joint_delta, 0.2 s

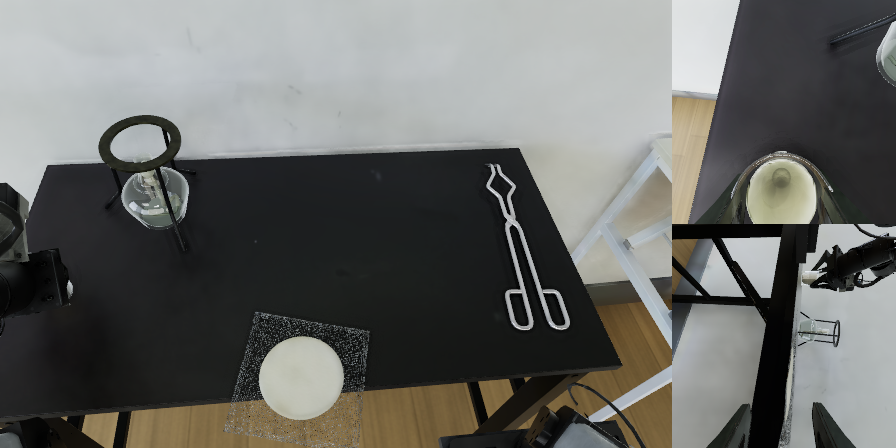R joints 135 119 16 13 82 -2, 9 -23 7, 70 70 -15, 9 12 99, 45. L joints 22 67 19 -5 9 10, 262 329 40, 62 9 -78, 15 -99 0, 49. Camera -83 10 573, 61 -9 -79, -9 -99 4

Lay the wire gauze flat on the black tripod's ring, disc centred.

R501498506481511513501 L500500500500500500490
